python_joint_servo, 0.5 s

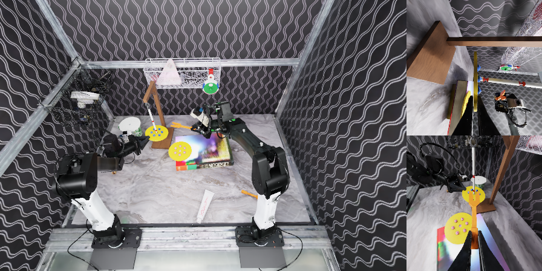R joints 20 108 90 -21 -47 -31, 430 -22 234, 26 87 -43, 96 -29 0, 12. L joints 7 105 44 46 51 -80, 445 229 139, 70 -69 -17, 13 -12 98, 5. Camera -126 -70 867, 63 0 -78, -1 -100 -1
right.servo_j([0.345, 1.891, 1.568, -0.365, -0.820, -0.548])
right.gripper.move(0.012)
left.servo_j([0.124, 1.838, 0.764, 0.810, 0.885, -1.388])
left.gripper.move(0.005)

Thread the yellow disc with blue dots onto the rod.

right.gripper.move(0.000)
left.servo_j([0.124, 1.811, 0.778, 0.759, 0.885, -1.388])
left.gripper.move(0.000)
